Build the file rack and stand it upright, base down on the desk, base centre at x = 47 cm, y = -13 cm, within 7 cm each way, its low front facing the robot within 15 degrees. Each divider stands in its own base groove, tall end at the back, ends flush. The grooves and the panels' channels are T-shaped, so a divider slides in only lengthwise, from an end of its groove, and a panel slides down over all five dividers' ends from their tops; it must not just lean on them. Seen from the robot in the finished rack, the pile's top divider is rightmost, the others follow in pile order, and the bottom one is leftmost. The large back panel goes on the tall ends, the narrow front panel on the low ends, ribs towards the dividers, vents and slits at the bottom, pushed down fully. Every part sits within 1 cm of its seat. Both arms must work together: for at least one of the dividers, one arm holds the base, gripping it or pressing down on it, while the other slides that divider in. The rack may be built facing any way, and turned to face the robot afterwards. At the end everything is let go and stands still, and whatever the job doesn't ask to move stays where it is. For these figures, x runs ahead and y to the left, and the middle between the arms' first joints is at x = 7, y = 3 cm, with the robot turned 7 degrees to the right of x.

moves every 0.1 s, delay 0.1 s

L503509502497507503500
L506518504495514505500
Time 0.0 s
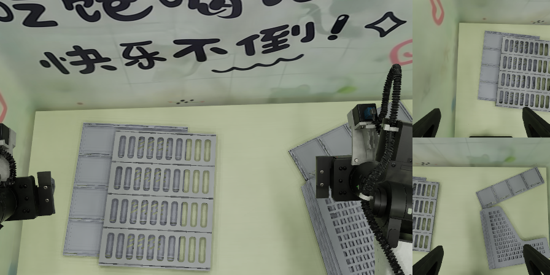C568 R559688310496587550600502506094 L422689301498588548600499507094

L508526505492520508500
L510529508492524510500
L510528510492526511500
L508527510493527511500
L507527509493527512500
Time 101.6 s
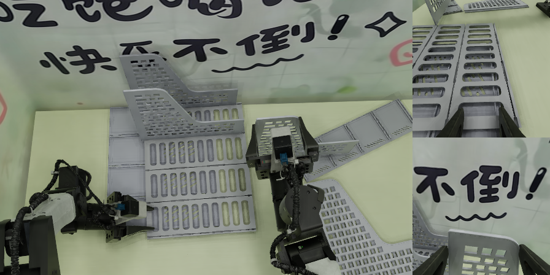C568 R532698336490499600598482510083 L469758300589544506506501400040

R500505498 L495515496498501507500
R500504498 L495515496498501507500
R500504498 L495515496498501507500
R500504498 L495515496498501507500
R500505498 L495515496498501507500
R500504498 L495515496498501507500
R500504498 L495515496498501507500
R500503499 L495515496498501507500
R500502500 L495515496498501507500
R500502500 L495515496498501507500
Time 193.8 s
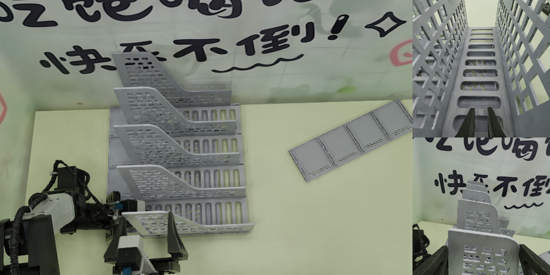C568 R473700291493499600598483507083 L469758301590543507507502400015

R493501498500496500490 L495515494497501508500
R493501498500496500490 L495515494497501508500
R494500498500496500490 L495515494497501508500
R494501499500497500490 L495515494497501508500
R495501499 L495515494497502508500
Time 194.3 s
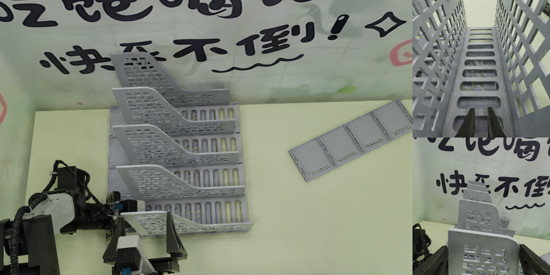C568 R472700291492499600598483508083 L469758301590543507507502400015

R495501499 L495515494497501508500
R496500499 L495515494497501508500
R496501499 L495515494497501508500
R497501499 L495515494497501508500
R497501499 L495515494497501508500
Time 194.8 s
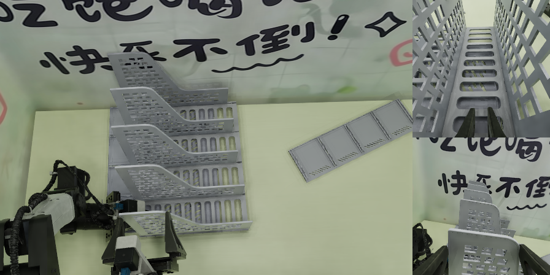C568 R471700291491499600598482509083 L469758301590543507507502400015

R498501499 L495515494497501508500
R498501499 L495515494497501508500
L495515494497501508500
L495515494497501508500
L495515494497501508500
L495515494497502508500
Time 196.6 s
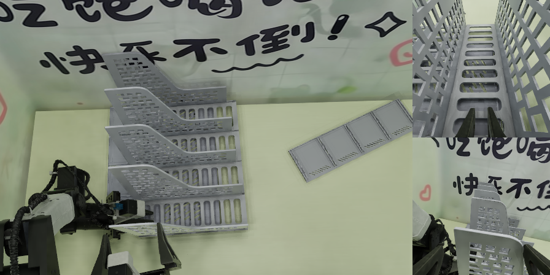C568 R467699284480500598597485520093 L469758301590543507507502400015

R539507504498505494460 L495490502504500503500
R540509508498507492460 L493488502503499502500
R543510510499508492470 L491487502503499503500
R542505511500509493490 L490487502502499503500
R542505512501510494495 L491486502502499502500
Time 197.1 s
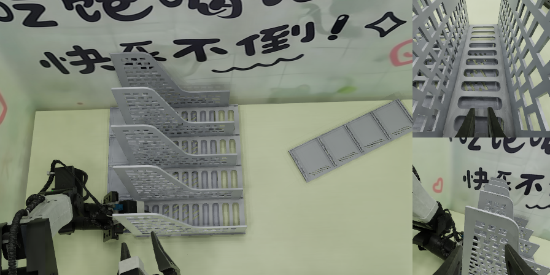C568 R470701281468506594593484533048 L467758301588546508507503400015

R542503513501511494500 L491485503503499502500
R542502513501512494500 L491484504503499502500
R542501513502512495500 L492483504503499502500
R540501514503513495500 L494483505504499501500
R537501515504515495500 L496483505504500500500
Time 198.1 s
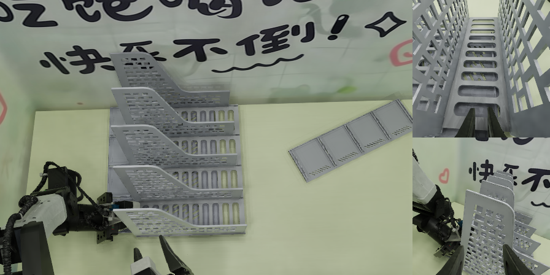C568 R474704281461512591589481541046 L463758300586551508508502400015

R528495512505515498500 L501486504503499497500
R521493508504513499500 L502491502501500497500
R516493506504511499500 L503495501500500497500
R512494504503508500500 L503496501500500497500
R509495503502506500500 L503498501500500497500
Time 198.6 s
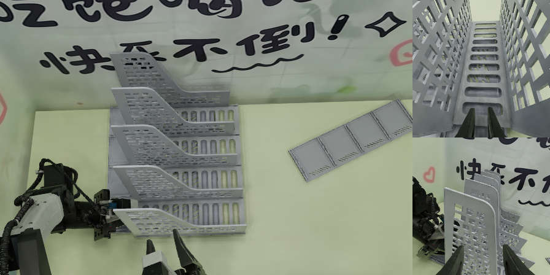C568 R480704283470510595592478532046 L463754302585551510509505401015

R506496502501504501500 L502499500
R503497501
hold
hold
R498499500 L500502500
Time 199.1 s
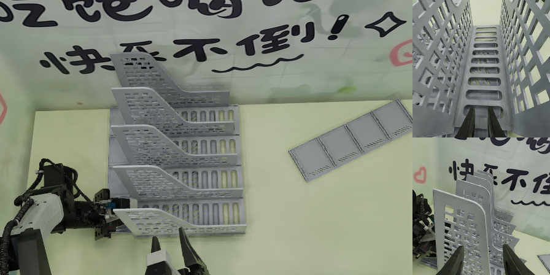C568 R482703284475508596594477527046 L463753302587549510509506401015

R498499500 L500502500
R498499500 L500502500
R498499500 L500502500
R498499500 L500502500
R498499500 L500502499
R498499499 L500502499
R498499499
R498499499
R498499500
R498499500
R498499499
R512504500497493499500 L486498499497496504500
R526510501494487496500 L472495499494492508500
R527513501494488494500 L472495499494493509500
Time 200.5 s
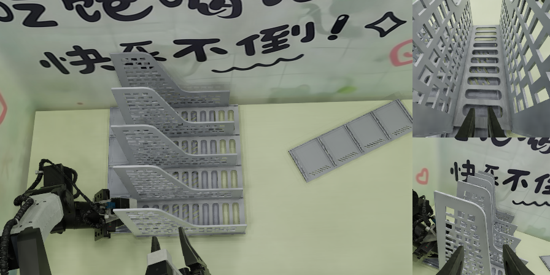C568 R483702284471509595593480530046 L462753302586549511511503401015

R530526500492485488500 L471493499494490512540
R527538499491481482500 L472491498494489513540
R523540498492483482500 L476491498495489512540
R525539496491481482500 L477492499493485512540
R524542494490477479500 L480494498492482512532
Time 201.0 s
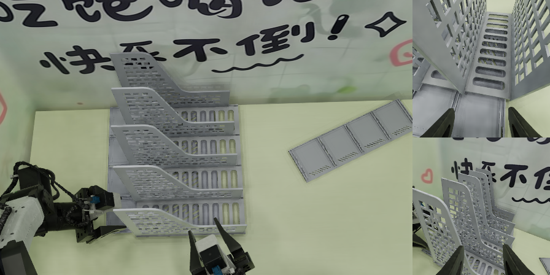C568 R498701287458513590589486544046 L452751302579558518523499403071

R520544495491480479500 L484495498493484510513
R518543495490476479500 L481496499493481511500
R513545496488472479500 L478498503493478512500
R512548507486469479500 L475497504493474514500
R502542508485464482500 L472495506494472515500
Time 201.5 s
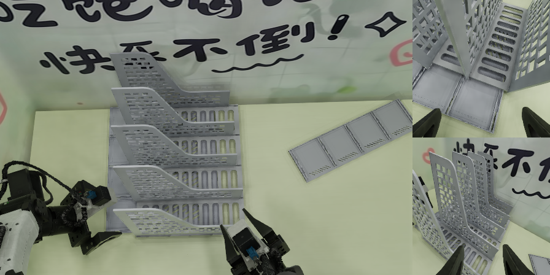C568 R513707293451527583581479555046 L448748301569567525541493409093

R484534510485458486500 L471495508494472515500
R475524515487456490500 L470496508494472514500
R475509507494463496500 L475498507496477512500
R480504511497467498500 L475497507497477512500
R486503516497470497500 L474496507497476513500
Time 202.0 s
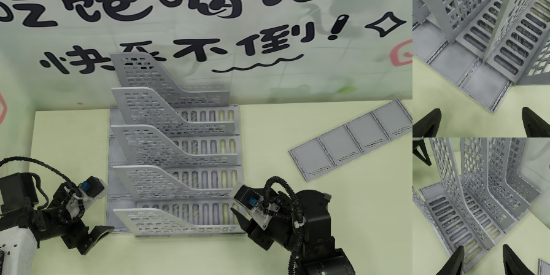C568 R515721304436553556556483581046 L441745301553578534564490423093

R490503516497476497500 L478496507498480512500
R492511519494476496500 L478495507498479512500
R494515516492475495500 L478494508498477512500
R495510514493479496500 L482493509500480510500
R496515515491479496500 L484492509499479509500
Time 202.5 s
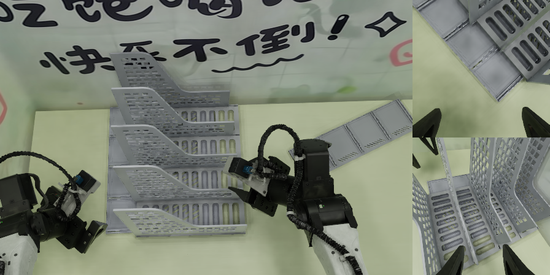C568 R513722318428559536534485593046 L436745301537586535579490440093

R496518513489477495500 L485492510498477508500
R496517510489480497500 L487491510499480508500
R493521507488481497500 L487489511499478507500
R488523502486481497500 L487488512499475506500
R479525506486481497500 L489489511497472506500
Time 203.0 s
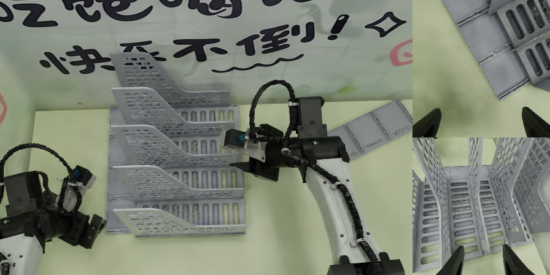C568 R513725330428567519514487598046 L434746301527590533590488458093

R471530504486482497500 L489490510496470505500
R464534495485484497500 L489490509495469505500
R461534494485485497500 L488492509494468505500
R474527491487490497500 L489494508493468505500
R487521487489493498500 L489497507493468505500
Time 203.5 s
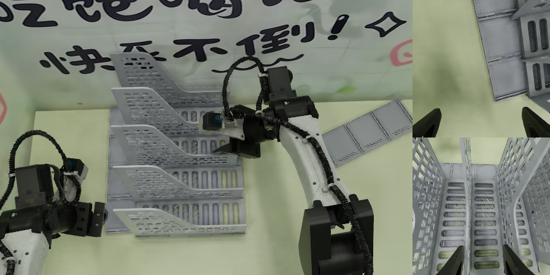C568 R502733339429570503497493600046 L434744302517594529598486487093

R497515483490496498500 L489497506493468505500
R498512484491496499500 L488496506493468505500
R498512485492497499500 L488495507493468505500
R498512485492497499500 L489496507493468505500
R498511487492497499500 L490496505493469505500
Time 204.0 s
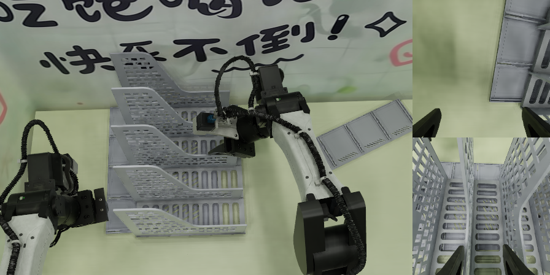C568 R501734338429571499495496600046 L434745302510598519597486521093

R498510489493498499500 L490497504492469505500
R497506492495498500500 L490497504492469506500
R497500495 L491497504492469506500
R498498498 L492498503492469506500
R499497500 L492498502492470506500
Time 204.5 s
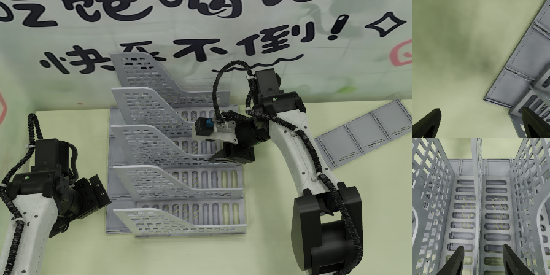C568 R500738335431572493492503600046 L434745303507600507584490553093

R499498501 L494500502493470506500
R499498501 L497501501494470506500
R499498501 L502504501496469506500
R499498501 L505506503498468506500
R499498501 L508508504500468506500
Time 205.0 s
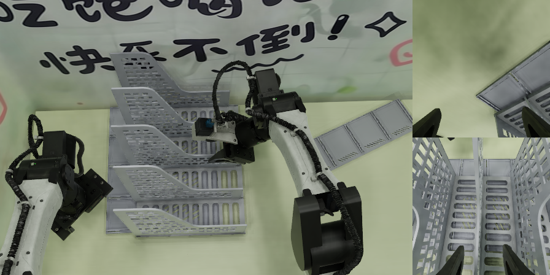C568 R500738335431572492492503600046 L436746302507600498563497578093

R499498501 L508509505501468505500
L509512505501467505500
L510515506501467504500
L506513506502475504500
L506512507503477503500
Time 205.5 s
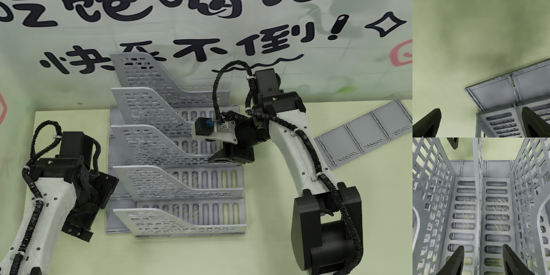C568 R500737335430571492492503600046 L441749302507600495534502594093

L505511507504478503500
L506512507503479503500
L504510507503484503500
L503509507503485503500
L503509507503485503500
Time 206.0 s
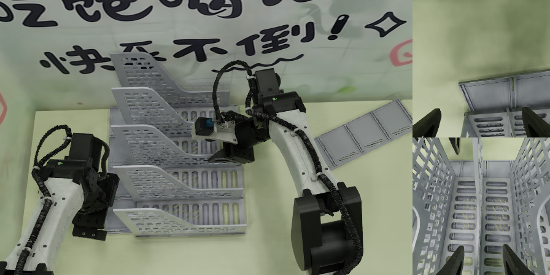C568 R500737335430571492492503600046 L444751303508600496513503599093

L505510506503484503500
L506511505503484503500
L504510505503487503500
L501508505503490504500
L498506506503493504500
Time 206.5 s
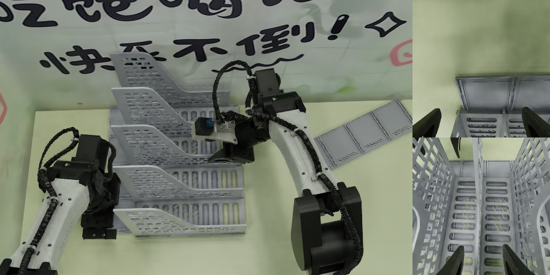C568 R500737335430571492492503600046 L447753303509600497500503600093

L497506505503495504500
L497506505503496504500
L497505505503497504500
L497504504503498504500
L496503503502499504500
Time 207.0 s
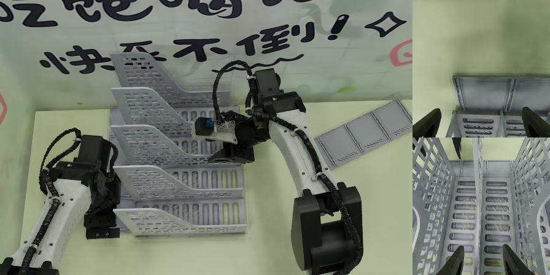C568 R500737335430571492492503600046 L448754304508600498495502600093

L495502502502499503500
L496501502
L497500501
L499499500
L499499500
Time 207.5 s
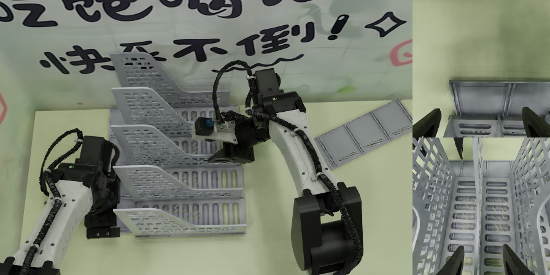C568 R500737335430571492492503600046 L447755304505600500494501600093

hold
hold
R494505499501501500500 L500503500
R490509498 L499506500
R487512496500503500500 L499509500
R492511494498503499500 L499507501
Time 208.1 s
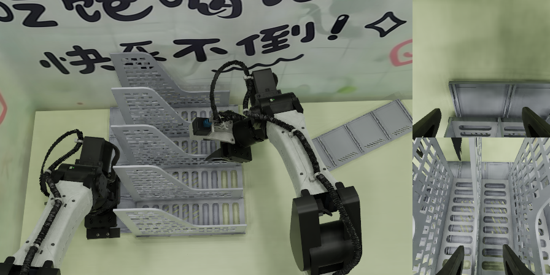C568 R498738336430571493492501600046 L447755304505600500494500600093

R495509494498504499500 L500507501
R496506496500504499500 L500507501
R496508495499503499500 L500508501
R495506495500503499500 L499509501
R495504496501503499500 L499509501
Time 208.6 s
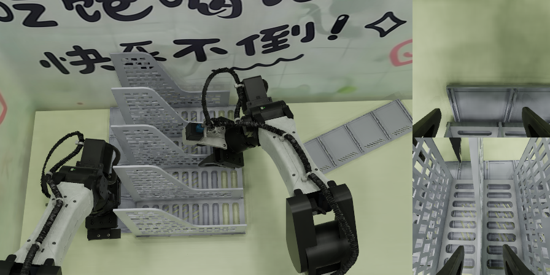C568 R495742334429570493493503600046 L447757304505600500494500600093

R496505495500503499500 L499508500
R498502495500503498500 L500506500
R500499497501503498500 L500505500
R502499497501502498500 L500504500
R504499496 L499504500
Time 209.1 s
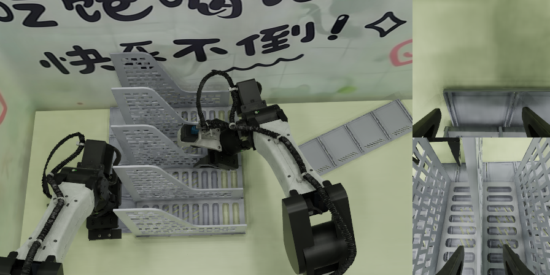C568 R492744334429570494495504600046 L447759304505600501494500600093

R504499496 L499503500
R504499496 L499503499
R504498497 L500502500
R502499498
hold
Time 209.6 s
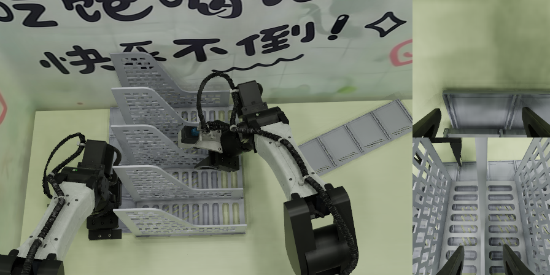C568 R493743333430571495496503600046 L447760304505600500494500600093

hold
hold
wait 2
L501502500
L502504501
L504506501
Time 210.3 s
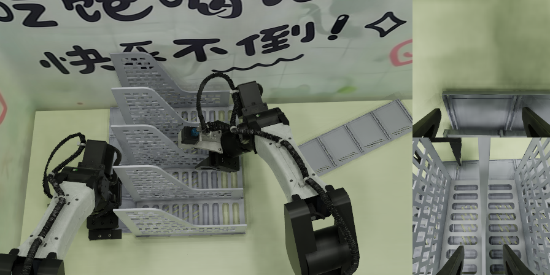C568 R493743333430572495496503600046 L447760305505600500494500600093

L505507500
L505505499
L503503499
L503502499
L503501499
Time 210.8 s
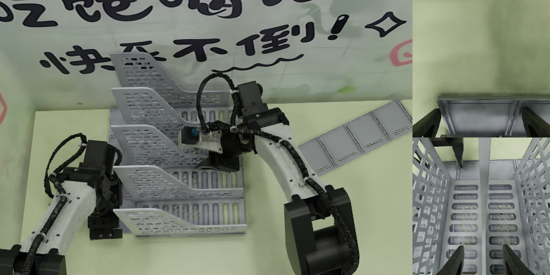C568 R493743333430572495496503600046 L447761305505600500494500600093

L503501499
L503501498
L503501498
L503501499
L503501499
L502501498
L501501498
hold
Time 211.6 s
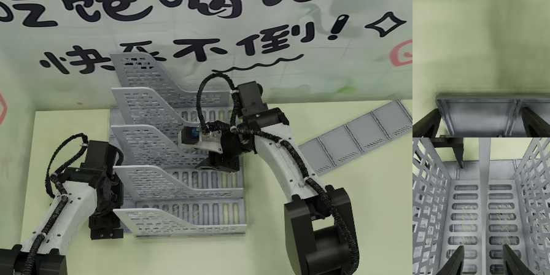C568 R493743333430572495496503600046 L447762305505600501494500600093

hold
R500500500500500500460 L501501498500500499477
R500500500500500500460 L501501498500500499477
R500500500500500500475 L501501498500500499484
L501501498500500499484
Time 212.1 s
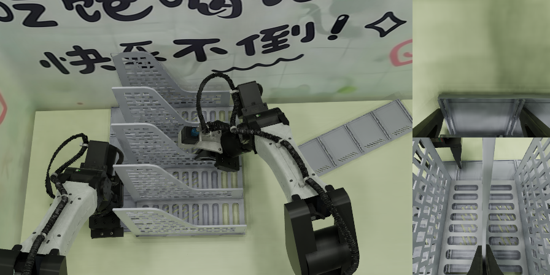C568 R493743333430571496496502600004 L447762305505600501494500600087

L501501498500500499484
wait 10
R500498500
R500497500500500501498
R500495500
R500493501500500502498
R500491501
R500490500500500503497
R500490501500500503497
R500490501500500503497
R500490501500500503497
R500490501500500503497
R500490500500500503497
R499490500500500503497
R498490500
R498491500
R498491500
R498491502
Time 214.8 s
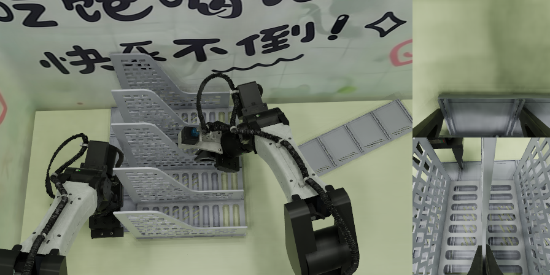C568 R493743332430571494496504600003 L447762305505600501494500600087

R498491503502500502497
R497491503502500502497
R498491504503500502497
R498492504503500502497
R498493504503500502497
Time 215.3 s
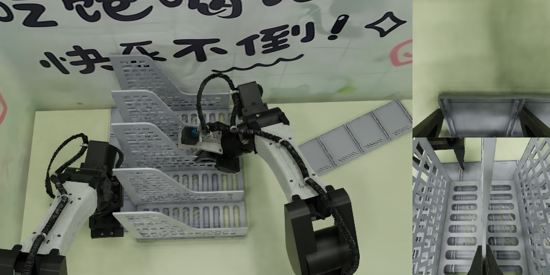C568 R493743332430571494496505600003 L447762305505600501494500600087

R498495504502500502497
R498497503
R498498502
hold
hold
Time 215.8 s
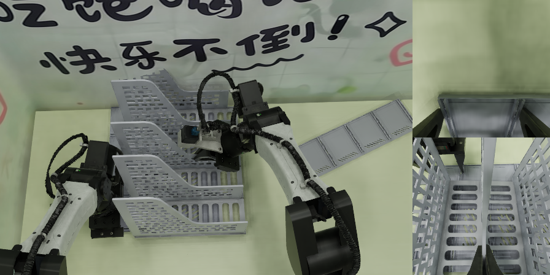C568 R493741332429570495496503600003 L447762305505600501494500600087

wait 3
L500498498
R500500500 L499496498
R504500495 L495495494500500500490
R508500490 L492494490
R516500481 L485493482
R523503472 L479492476500500501490
R527507466 L473492472
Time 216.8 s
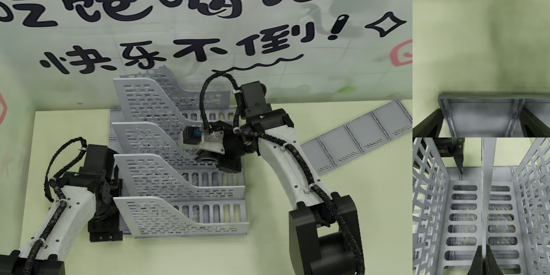C568 R495739330428570496497503600003 L446762302505600501494500600087

R528510465 L470491471
R527511464 L470490471499501502490
R526511463500497500497 L471489470499502503490
R526511462499497500497 L471489470499502503490
R525511461498497500497 L470488468499503503490
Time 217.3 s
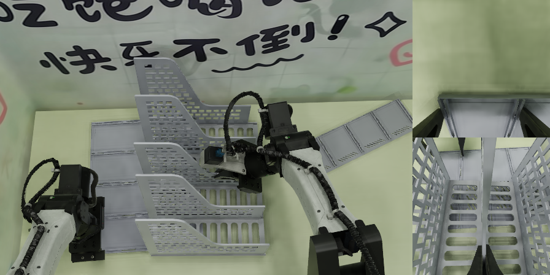C568 R505738320428569498499501600003 L437761292505600501491500600087

R521511465498496499497 L469488469500503503490
R517512467496496499497 L470488469500504504490
R511513472495496499497 L472485472500504505490
R507514476494497499497 L473482475500505506490
R504515480493497500497 L476475481500505510490
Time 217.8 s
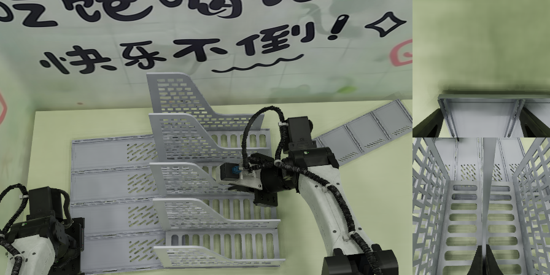C568 R512737314428569501498496600003 L428760280503600500490501599087

R503515481493498500497 L479468485500504513490
R503517482493498500497 L482460490500504517490
R503518482492499499497 L482452495500503520490
R503517485493499499497 L481445501500503523490
R502514489495499499497 L480443502501501524490
